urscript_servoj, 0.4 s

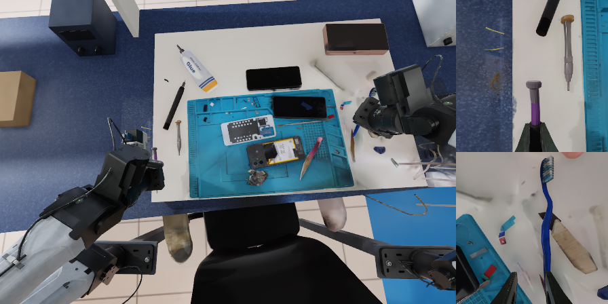R joints 24 107 70 -34 16 52, 389 -277 49, 39 -13 -91, -48 -87 -9, 30. L joints -28 68 30 -25 -10 -31, 242 304 48, 47 -5 -88, 7 -99 10, 11. Camera 160 100 608, 22 1 -98, 1 -100 -1
servoj([0.4216, 1.8750, 1.2224, -0.5932, 0.2803, 0.9006]) # right
rq_move(172) # right
servoj([-0.4864, 1.1926, 0.5228, -0.4377, -0.1738, -0.5483]) # left
rq_move(224) # left

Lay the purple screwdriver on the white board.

servoj([0.3907, 1.9142, 1.1968, -0.5817, 0.2679, 0.8668]) # right
servoj([-0.4932, 1.2712, 0.5256, -0.4405, -0.1845, -0.5605]) # left
rq_move(255) # left
